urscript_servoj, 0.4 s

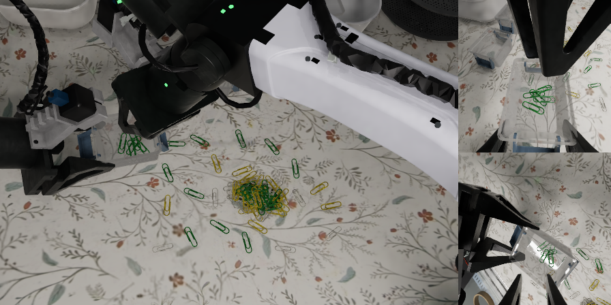R joints 49 112 95 -50 -20 16, 259 79 134, -2 50 -86, 60 -68 -41, 25. L joints -12 78 33 -13 47 49, 250 129 75, 21 -78 -59, -96 -26 1, 56. Camera 3 3 704, 36 -5 -93, -1 -100 5
servoj([0.8625, 1.9464, 1.6618, -0.8808, -0.3449, 0.2731]) # right
rq_move(187) # right
servoj([-0.2030, 1.3701, 0.5695, -0.2210, 0.8182, 0.8548]) # left
rq_move(102) # left

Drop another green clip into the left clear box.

servoj([0.7440, 1.7189, 1.3942, -1.0241, -0.1260, 0.4502]) # right
rq_move(183) # right
servoj([-0.2030, 1.3701, 0.5695, -0.2210, 0.8182, 0.8557]) # left
rq_move(216) # left
